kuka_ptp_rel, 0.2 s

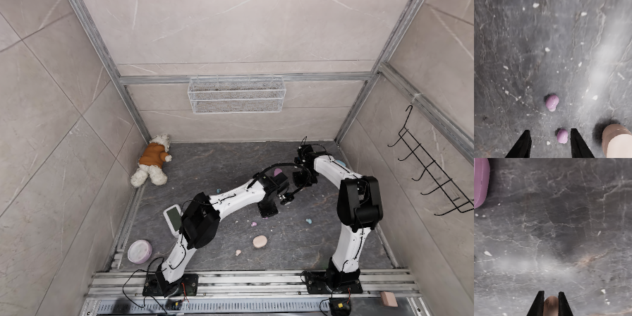R joints 7 114 85 -54 1 2, 399 -258 55, 11 0 -99, 8 -100 1, 14. L joints -55 126 108 -65 2 20, 259 -77 78, 5 -14 -99, -97 -25 -1, 37. Camera -92 46 875, 63 0 -77, -1 -100 -1

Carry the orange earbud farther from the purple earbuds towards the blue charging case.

R: PTP_REL {A1 0.05, A2 -0.07, A3 -0.03, A4 0.14, A5 -0.01, A6 0.28}
R: GRIP(0.0)
L: PTP_REL {A1 0.01, A2 0.19, A3 0.04, A4 0.07, A5 0.13, A6 0.24}
L: GRIP(37.9)
